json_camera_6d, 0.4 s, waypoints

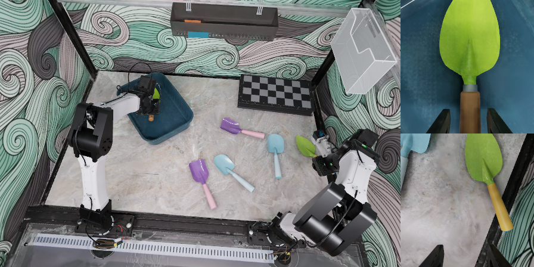R 440 112 829, 6 20 98, 95 -31 0, 47. L -228 -111 1052, -5 4 100, 100 -5 5, 39. Camera 893, 1 -50 -87
{"right": {"position": [0.440, 0.112, 0.829], "rotation": [-0.308, -0.927, 0.214, 0.949, -0.314, 0.003], "gripper": 0.047}, "left": {"position": [-0.228, -0.111, 1.052], "rotation": [-0.047, -0.998, 0.035, 0.998, -0.045, 0.047], "gripper": 0.039}}

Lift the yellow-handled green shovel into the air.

{"right": {"position": [0.470, 0.112, 0.832], "rotation": [-0.519, -0.833, 0.190, 0.837, -0.541, -0.085], "gripper": 0.046}, "left": {"position": [-0.225, -0.150, 0.972], "rotation": [-0.052, -0.999, 0.001, 0.998, -0.052, 0.036], "gripper": 0.040}}
